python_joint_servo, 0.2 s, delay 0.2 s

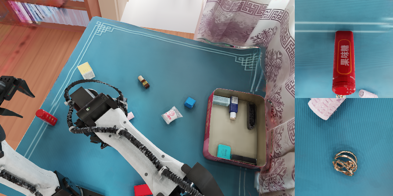R joints 63 128 111 -73 0 58, 198 158 78, 0 1 -100, 9 -100 -1, 64. L joints 55 113 97 -92 13 -34, 203 456 132, 1 -37 -93, 100 2 1, 67. Camera 94 18 699, 40 13 -91, 30 -95 0
right.servo_j([1.095, 2.234, 1.936, -1.271, -0.004, 1.012])
right.gripper.move(0.064)
left.servo_j([0.961, 1.969, 1.686, -1.600, 0.228, -0.592])
left.gripper.move(0.067)

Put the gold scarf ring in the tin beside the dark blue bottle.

right.servo_j([1.096, 2.253, 1.811, -1.096, -0.004, 1.013])
right.gripper.move(0.063)
left.gripper.move(0.068)
